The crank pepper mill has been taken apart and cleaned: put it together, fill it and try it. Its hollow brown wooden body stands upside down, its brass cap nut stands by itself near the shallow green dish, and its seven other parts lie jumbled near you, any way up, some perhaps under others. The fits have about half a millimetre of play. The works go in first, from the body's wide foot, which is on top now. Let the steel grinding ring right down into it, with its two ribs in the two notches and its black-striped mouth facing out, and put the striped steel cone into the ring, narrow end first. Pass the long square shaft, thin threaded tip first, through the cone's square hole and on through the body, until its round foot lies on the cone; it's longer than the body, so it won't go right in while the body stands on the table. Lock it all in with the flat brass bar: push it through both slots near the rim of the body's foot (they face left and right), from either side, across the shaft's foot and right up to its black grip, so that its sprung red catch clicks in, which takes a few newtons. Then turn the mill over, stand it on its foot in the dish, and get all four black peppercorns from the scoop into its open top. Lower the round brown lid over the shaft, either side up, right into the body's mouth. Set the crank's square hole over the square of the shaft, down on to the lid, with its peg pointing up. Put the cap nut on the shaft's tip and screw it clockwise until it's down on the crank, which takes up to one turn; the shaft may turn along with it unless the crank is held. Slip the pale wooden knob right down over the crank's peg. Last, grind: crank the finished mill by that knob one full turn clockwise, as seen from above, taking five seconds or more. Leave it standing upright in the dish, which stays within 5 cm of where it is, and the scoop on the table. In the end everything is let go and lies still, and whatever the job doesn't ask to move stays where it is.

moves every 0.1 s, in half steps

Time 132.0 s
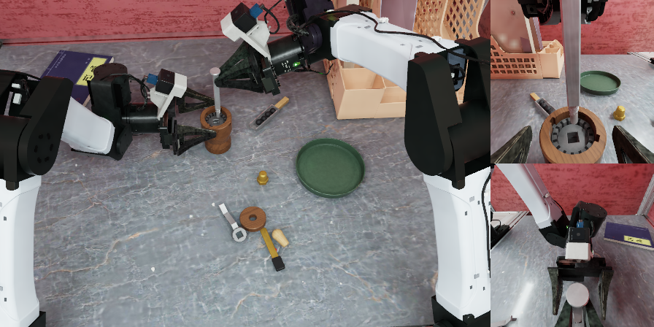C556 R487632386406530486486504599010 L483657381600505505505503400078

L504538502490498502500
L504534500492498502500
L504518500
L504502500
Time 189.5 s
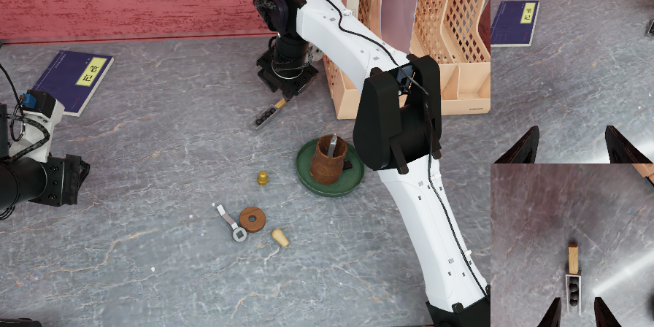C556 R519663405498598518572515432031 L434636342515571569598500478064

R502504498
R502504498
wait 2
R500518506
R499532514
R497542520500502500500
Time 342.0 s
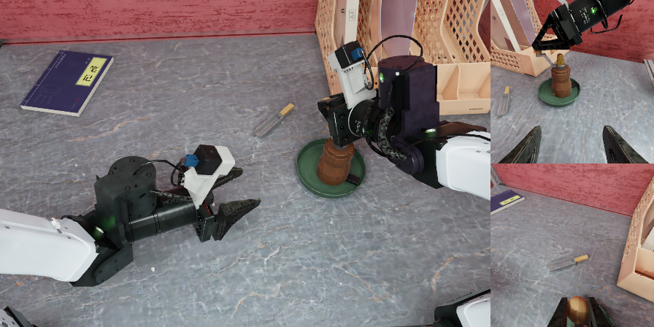C556 R534638378456548576587502549019 L501642334589518541542500409060

R521506513496508498490
R523506511496508498490
R524512509494508498490
R522516505492508498490
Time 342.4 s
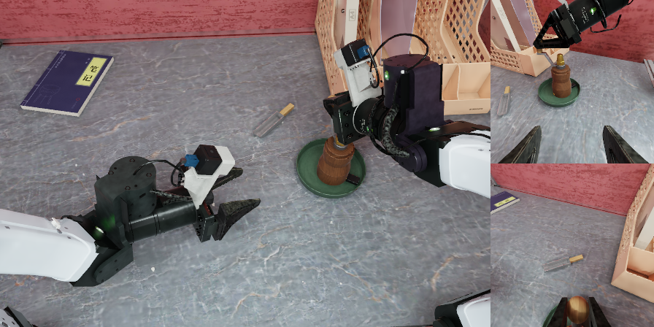C556 R537638379459548577589502546019 L501642334589518541542500409060

R518518501490506496490
R518514501492506498490
R520510501492506498490
R518506503494506498490
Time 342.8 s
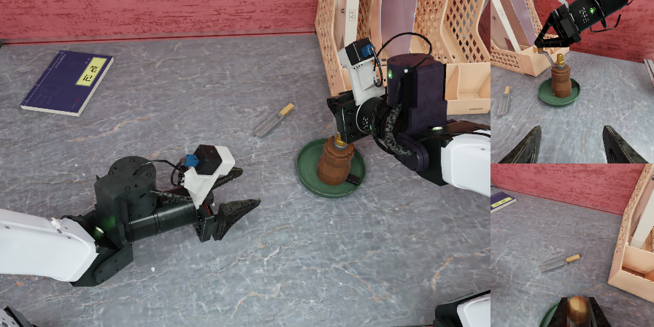C556 R538638380460548578589502545019 L501642334589518541542500409060

R514500503496506498490
R510500500496504498490
R510500500496504498490
R510500500496504498490
R510500500496504498490
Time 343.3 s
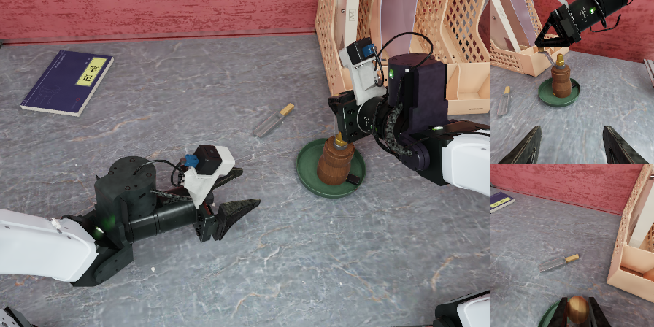C556 R539638380460548578589502545019 L501642334589518541542500409060

R510500500496504498490
R510500500
R508500500
R504500500
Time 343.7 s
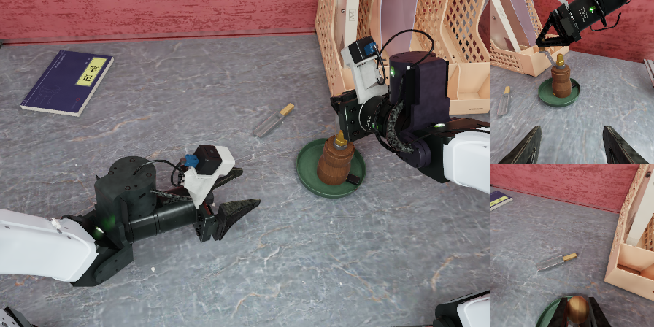C556 R540638380462550578590502543019 L501642334589518541542500409060

hold
hold
hold
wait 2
R498500498500500500516
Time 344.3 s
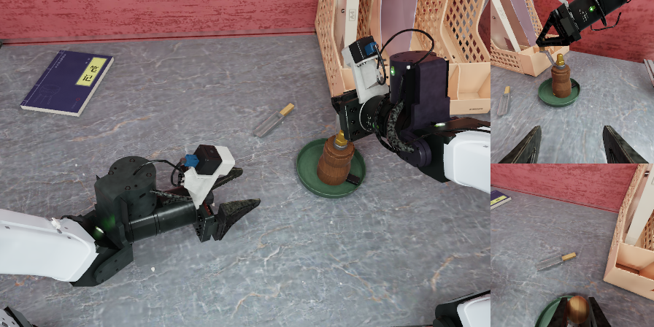C556 R540638380462550578590502543019 L501642334589518541542500409060

R498500500500500500516
R498500500500500500514
R496492502
R496490504504498502500
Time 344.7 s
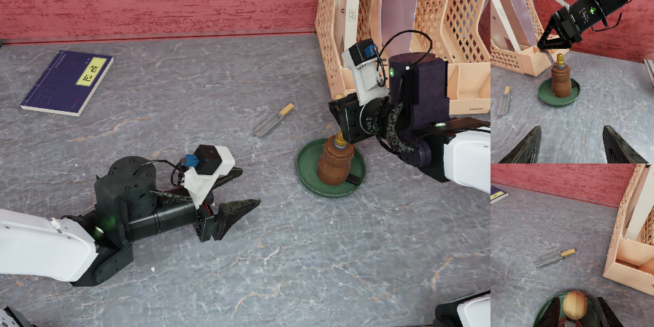C556 R541639379463552577591502542033 L501642334589518541542500409060

R496490504504498502500
R505472486
R514454469
R529428439504500502513
R538420418502498502513
